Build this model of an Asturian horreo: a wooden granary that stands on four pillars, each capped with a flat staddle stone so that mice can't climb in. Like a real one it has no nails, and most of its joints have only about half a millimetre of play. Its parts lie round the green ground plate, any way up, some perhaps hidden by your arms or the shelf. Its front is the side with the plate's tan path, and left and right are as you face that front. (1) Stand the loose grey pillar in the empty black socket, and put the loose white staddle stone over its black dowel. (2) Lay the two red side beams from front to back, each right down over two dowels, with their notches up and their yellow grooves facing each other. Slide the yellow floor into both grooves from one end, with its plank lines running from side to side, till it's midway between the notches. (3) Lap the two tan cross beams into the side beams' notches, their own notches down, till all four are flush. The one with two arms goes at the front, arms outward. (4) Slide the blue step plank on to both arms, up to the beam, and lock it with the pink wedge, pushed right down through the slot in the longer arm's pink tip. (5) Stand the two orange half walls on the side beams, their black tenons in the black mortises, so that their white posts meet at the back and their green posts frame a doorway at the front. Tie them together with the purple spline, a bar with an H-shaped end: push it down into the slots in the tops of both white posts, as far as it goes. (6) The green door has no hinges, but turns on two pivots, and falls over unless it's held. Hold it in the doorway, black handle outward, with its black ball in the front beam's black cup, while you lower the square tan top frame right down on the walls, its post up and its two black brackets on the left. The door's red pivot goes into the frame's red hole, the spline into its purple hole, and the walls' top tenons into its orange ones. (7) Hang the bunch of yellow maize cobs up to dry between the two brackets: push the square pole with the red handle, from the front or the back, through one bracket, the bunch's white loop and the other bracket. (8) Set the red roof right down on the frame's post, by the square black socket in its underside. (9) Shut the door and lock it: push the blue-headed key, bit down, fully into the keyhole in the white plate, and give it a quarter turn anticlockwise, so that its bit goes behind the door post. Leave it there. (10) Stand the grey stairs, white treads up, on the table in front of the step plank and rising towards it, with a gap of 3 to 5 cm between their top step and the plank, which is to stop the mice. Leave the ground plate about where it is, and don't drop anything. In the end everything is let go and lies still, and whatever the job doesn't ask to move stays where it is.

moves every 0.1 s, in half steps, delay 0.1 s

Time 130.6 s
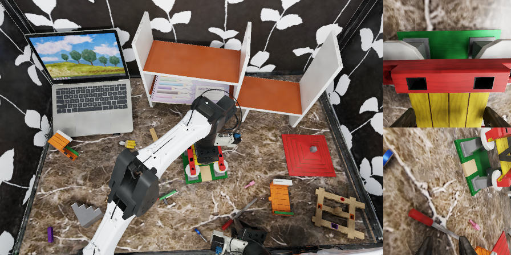C560 R535687274470567568525437573031 L513687331500600501517501401075

L500500500500500502514
L500500500500500500512
hold
L500506498
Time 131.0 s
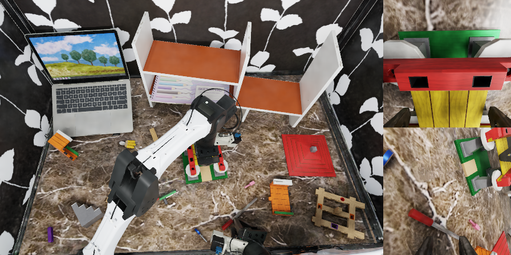C560 R535687274470567568525437573031 L513687331500600501517501401088

L500506498
L500506500
L500506500
L500504500
L500504500
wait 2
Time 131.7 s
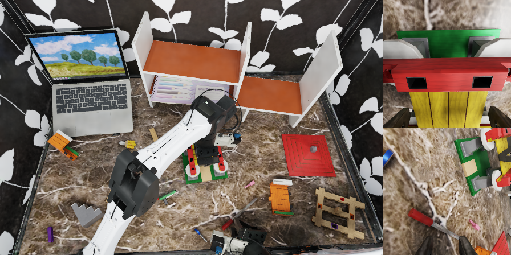C560 R535687274470567568525437573031 L513687331499600501517501401088

hold
hold
L494476496498498504500
L489448489496496506500
L471426512506482498500
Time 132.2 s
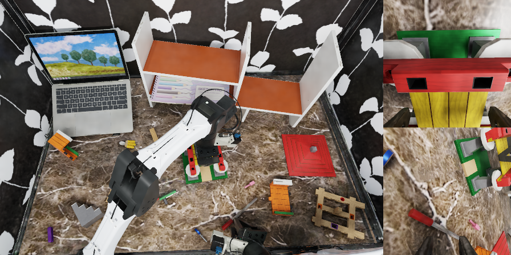C560 R535687274470567568525437573031 L513686331499600500518500402088

L452416531517468491500
L404436537519448491462
L365440547525432487462
L340454537523422487473
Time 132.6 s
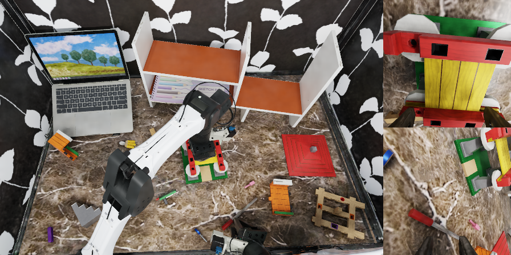C560 R535687274470567568525437573031 L501681333498600502536502407058

L338468529521422487493
L347488516517422489500
L352502504513422491500
L354510492508420492500
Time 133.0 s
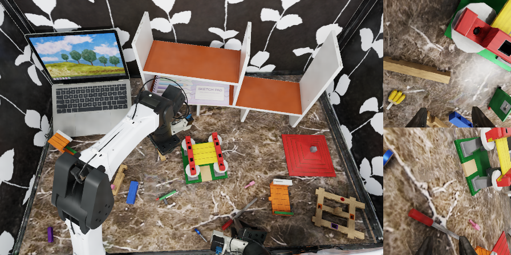C560 R535687274470567568525437573031 L473683333498600503571504429051

L353510484506418492500
L361510480506420492500
L369510479508422492500
L410520489510446493500
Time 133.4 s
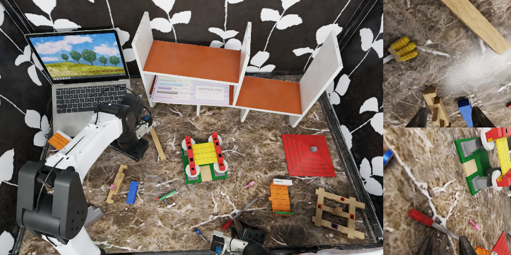C560 R535687274470567568525437573031 L447689326496600498594503465051

L446532501512466495500
L480532503508486494500
L496530498504494496500
L498514502504498496500
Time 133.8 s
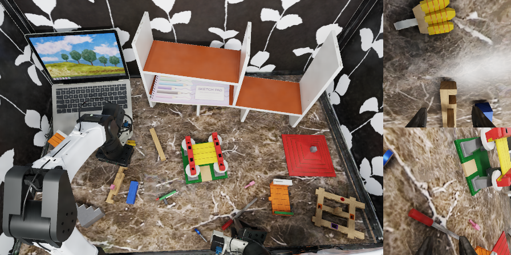C560 R535687274470567568525437573031 L440696323497600498597502477051

L498506504
L498498508
L498496506
L498496504
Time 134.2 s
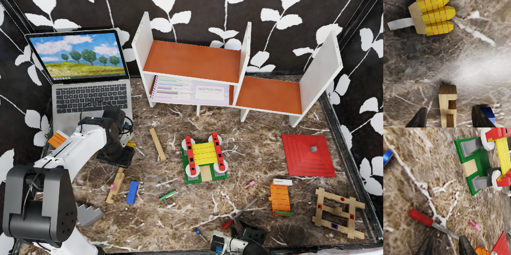C560 R535687274470567568525437573031 L440697324497600499597502478051

L498496502
L498496502
L498496502
L500496502
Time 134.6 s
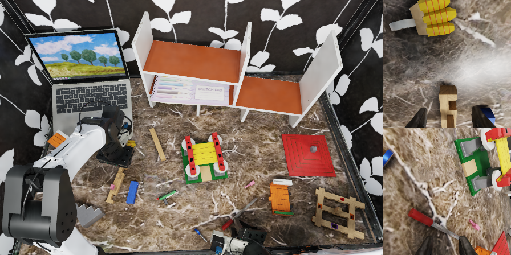C560 R535687274470567568525437573031 L440697324498600499598501478051

L500496502
hold
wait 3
L498510500500498500489
L498522500500498500489
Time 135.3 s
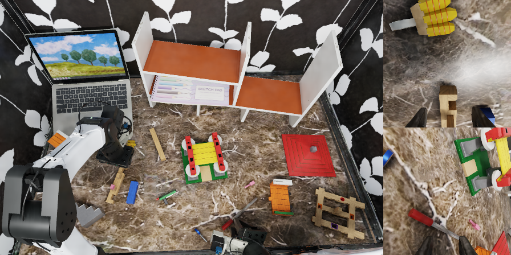C560 R535687274470567568525437573031 L440697324499600499598501479047

L498532500500498500493
L500536498
L500534498
L500530498
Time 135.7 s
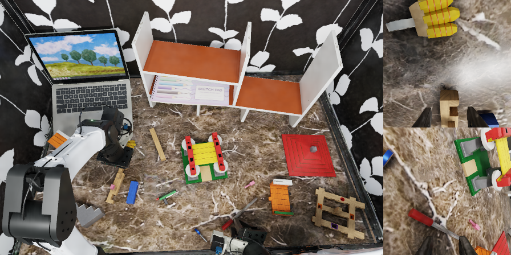C560 R535687274470567568525437573031 L440700324499600500598501479041

L500530498
L500530498
L500532496
L500528496
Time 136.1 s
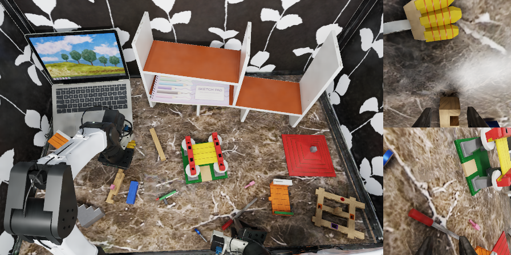C560 R535687274470567568525437573031 L440703324499600500598501479041

L500522496
L500516496
L500514496
L498514494
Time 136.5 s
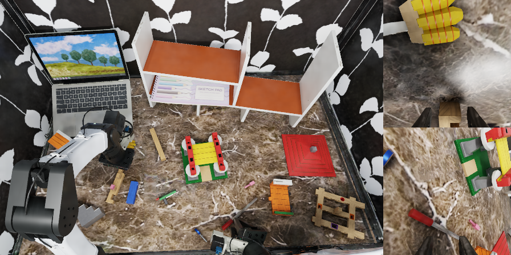C560 R535687274470567568525437573031 L440704324499600501598501479041

L498514494
L500512494
L500508494
hold
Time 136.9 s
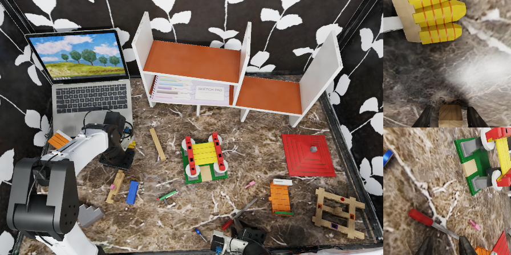C560 R535687274470567568525437573031 L440706324499600499598501479041

hold
hold
hold
L500500500500498500469
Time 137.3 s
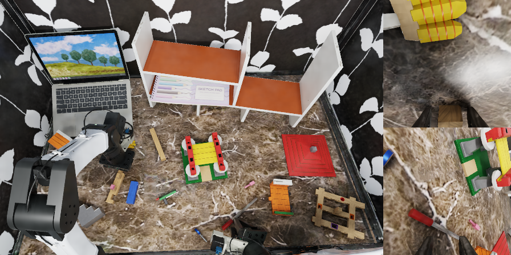C560 R535687274470567568525437573031 L440706323499600499598501479041

L500500500500498500469
L500500500500500500480
L500500500500500500487
L500500500500500500487
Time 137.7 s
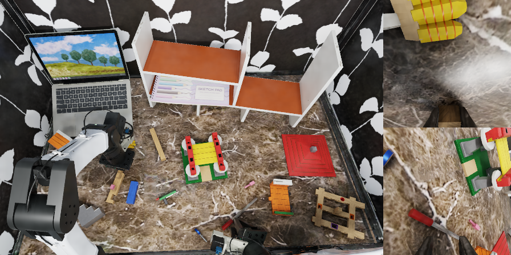C560 R535687274470567568525437573031 L440706323499600499598501479023

L500500500500500500487
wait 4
R500498494478502493505 L496472492496502504490
R503496488457504486505 L491446481492506506490
R484456493432508492500 L502414496505530518490
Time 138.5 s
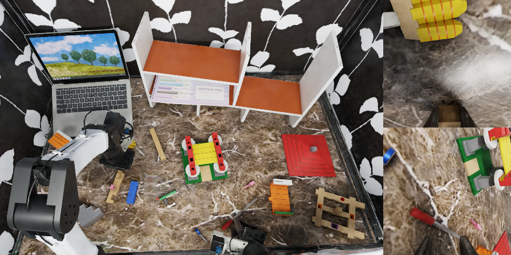C560 R535687274474572564525441577035 L440705322499600496598501479023

R466420496418508502500 L513384517522552529490
R458384506417504516500 L533372528540576540490
R460372508419496524500 L546372531546588545490
R466370504424486528500 L551382521545590551490
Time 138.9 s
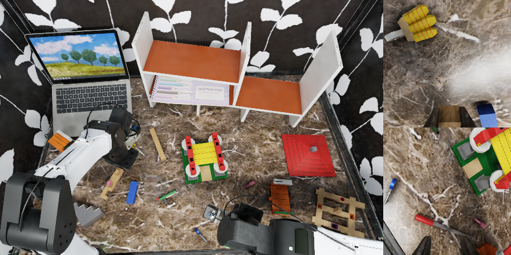C560 R528667281470587538541476588035 L446690325487598513587517453023

R464370502426478532500 L549392511545588553490
R458370498432470538500 L550394501547586555490
R454368498435466545500 L552388501551584555490
R449372511445466549500 L556380497555582555490
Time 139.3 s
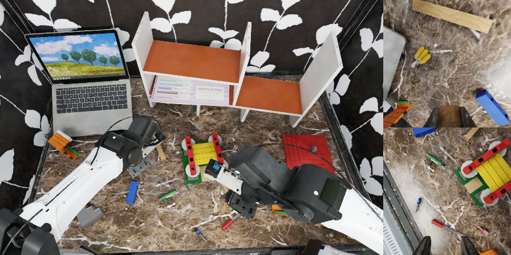C560 R522644290452587512541511590035 L457677323479589540551545426023

R444374527453468552500 L560374495559580555490
R442416533468478542500 L565376485563576555490
R440456531480484533500 L569376480565574554490
R454502504487488517500 L582390472565572552490
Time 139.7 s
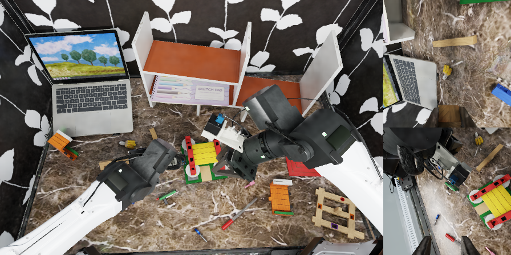C560 R515630300435576496532532589035 L471663317486571569503570428023

R460518494493490510500 L592400469565570550490
R470512490496492508500 L612416464562568547490
R477508489496494506500 L628422459558566545490
R482498493496496506500 L635430453552558539490
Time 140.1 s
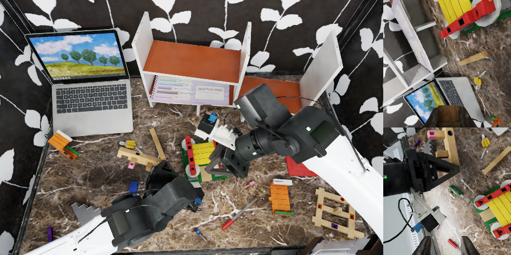C560 R512632300434575493530534589035 L490656308506552585457579455023

R484498493496496506500 L633444449546550533490
R484500493496496506500 L609458454537536524490
R484500493496496506500 L588460461531528516490
R486500493496496504500 L564458471524518507490
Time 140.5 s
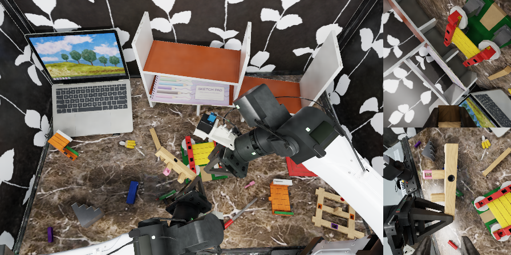C560 R512632300433574493529534589035 L509656298523543587433572482023

R490502493496496502500 L551456477520512501490
R494502496 L535454488516504495490
L522450497515500489490
L514446505513496487490
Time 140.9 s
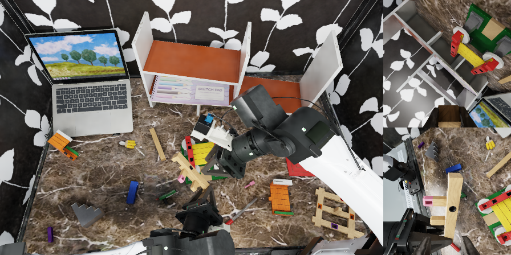C560 R510632300433573491527536589035 L515657294527542587428569489023

L510446507513496485490
L510448507513496487490
L510448505511496487490
L508454504509496486490
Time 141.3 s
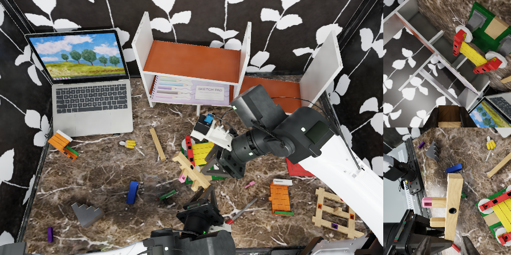C560 R510632300433573491527536589035 L515655294527539588429570491023

L506466502507498490490
L500482500504498494490
L498492500
L498496500
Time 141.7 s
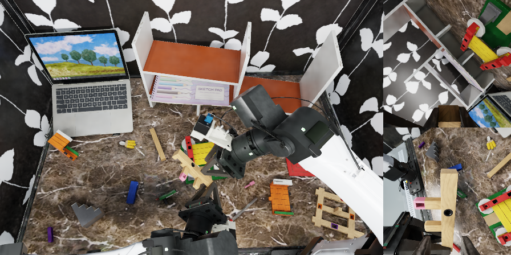C560 R510632300433573491527536589035 L516651295527535590432573492023

hold
hold
hold
hold
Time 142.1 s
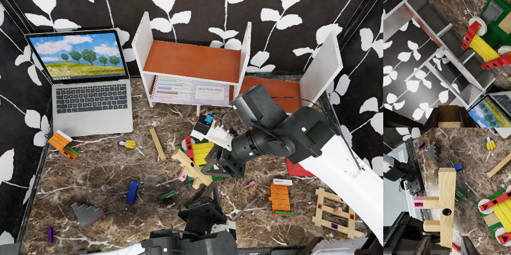C560 R510632299433573490527536589035 L516650295527534590433574492023

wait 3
R490510501
R484518501
R478524501
R480528505
R484530507
R487526509
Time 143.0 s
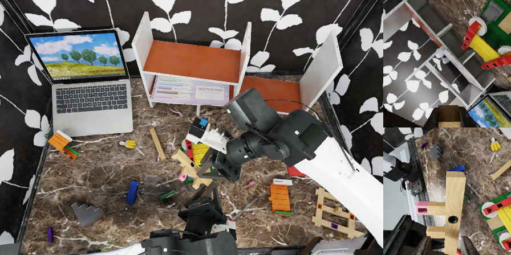C560 R507634298432573489525537589035 L516650295527534590433574492023

R489524509
R487526509
R488528507
R490528507
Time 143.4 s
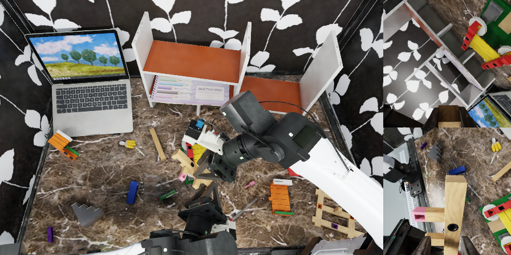C560 R505635298432573489525537590035 L516650295527535590433574492023

R493522510
R497518510
R499516510
R500516508
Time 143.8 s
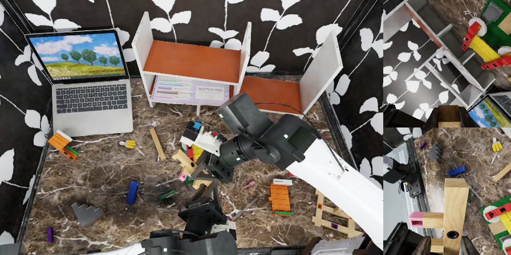C560 R504636298432573489525537590035 L516650294528535590433574492023

R502516508
R502512506
R500506504
R500502504
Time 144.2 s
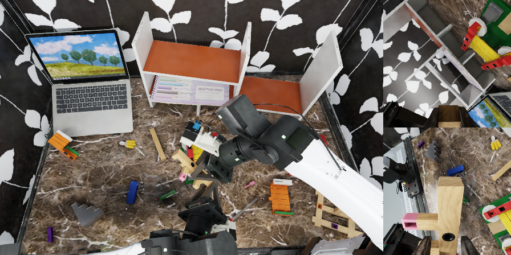C560 R504638299433573490527536589035 L516650294528535590433574492023

hold
hold
R502502500500500500471
R502502500500500500471
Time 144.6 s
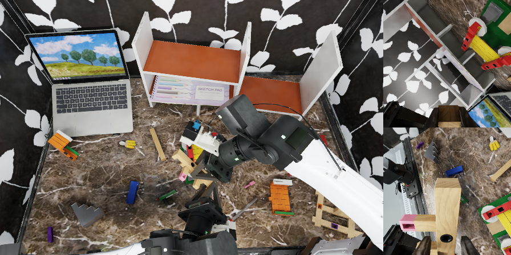C560 R504638299433573491527536589024 L516650294528535590433574492023

R502500500500500500483
R500498498500500500489
R500498498500500500489
R500498498500500500489
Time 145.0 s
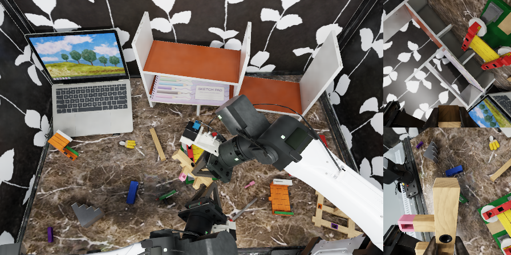C560 R504638299433574491527536589018 L516650294528535590433574492023

hold
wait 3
L500500500500500500516
L500502500500500500516
L500502500500500500513
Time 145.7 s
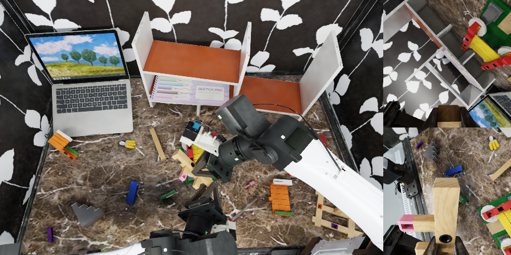C560 R504639299433574491528536589018 L516650294528535590432573492036

L500500500
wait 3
L497496488
L493492478
L490488469
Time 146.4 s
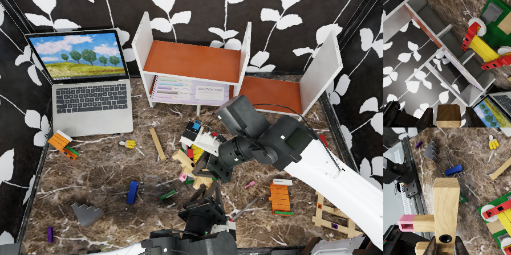C560 R504639299433574491528536589018 L516651293528535589432573493037

L486484469
L485482473
L487480479
L489478483
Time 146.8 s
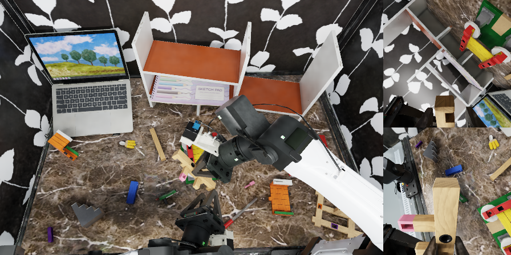C560 R504639299433574491528536589018 L515650288529536589431572493037

L491478485
L491478483
L491476483
L493480488
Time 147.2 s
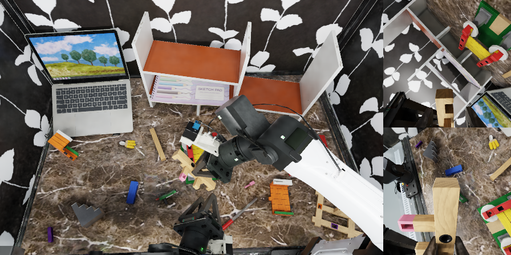C560 R504639299433574491528536589018 L514649286528536589431572493037

L494482494
L496484498
L498484500
L500482500
